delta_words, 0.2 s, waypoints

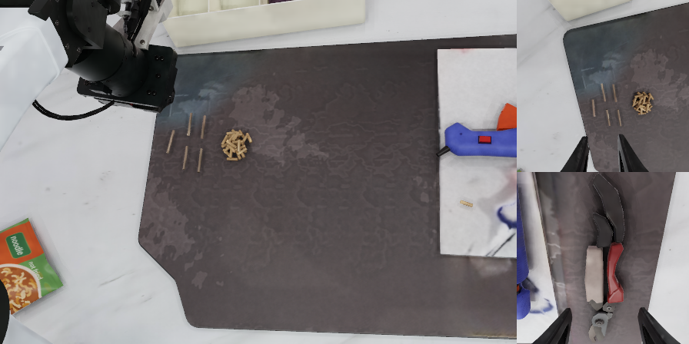R 347 664 286, 0 100 4, 100 0 -9, 65. L -236 595 378, 7 97 24, 96 0 -27, 27. Camera 719, -17 90 40, 98 18 0

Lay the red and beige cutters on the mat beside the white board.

R up 66 near 4 tipnear 2 cw 1 open 1 L tipaway 0 open 1
